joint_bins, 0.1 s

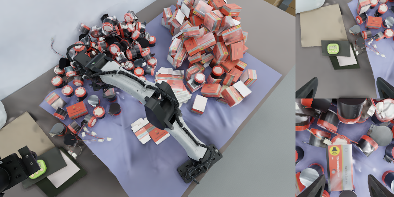R joints 23 137 132 -71 17 43, 496 -66 110, 33 -17 -93, -37 -93 4, 68. L joints 13 77 97 -83 5 12, 278 279 299, 46 1 -89, 0 -100 -2, 94. Camera 54 0 800, 37 -23 -90, -53 -85 0

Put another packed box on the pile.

127 130 124 133 128 126 182 128 128 128 128 128 128 255
